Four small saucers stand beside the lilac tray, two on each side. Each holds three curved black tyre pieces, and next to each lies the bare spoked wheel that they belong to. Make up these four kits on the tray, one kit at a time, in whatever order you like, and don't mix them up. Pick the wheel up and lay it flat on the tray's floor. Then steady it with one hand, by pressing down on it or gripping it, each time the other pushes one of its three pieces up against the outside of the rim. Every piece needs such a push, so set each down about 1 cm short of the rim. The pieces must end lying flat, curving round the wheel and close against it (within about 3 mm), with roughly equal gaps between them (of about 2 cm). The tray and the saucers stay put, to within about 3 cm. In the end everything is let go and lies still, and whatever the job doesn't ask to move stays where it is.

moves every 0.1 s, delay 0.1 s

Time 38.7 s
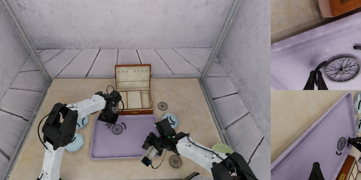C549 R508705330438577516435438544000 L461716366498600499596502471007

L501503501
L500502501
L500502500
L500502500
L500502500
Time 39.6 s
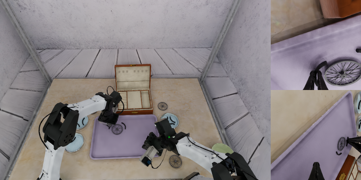C549 R508705330438577516435438544000 L461717366498600499596502473007

L501493502501500499505
L502482504502500498500
L501480501501500499500
L501478500500500500500
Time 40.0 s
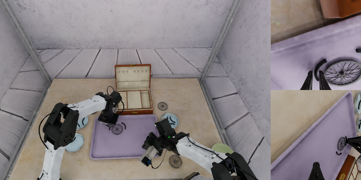C549 R508705330438577516435438544000 L461717366498600499596502473012

L497471499500504500500
L492466498501507499500
L479466492501510499500
L469465487502512498500
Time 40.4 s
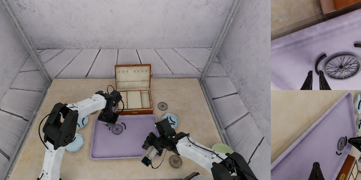C549 R508705330438577516435438544000 L460714365497600497596502470012

L468468488503510498500
L466474488503510498512
L466481488503511498512
L465484487503511498506
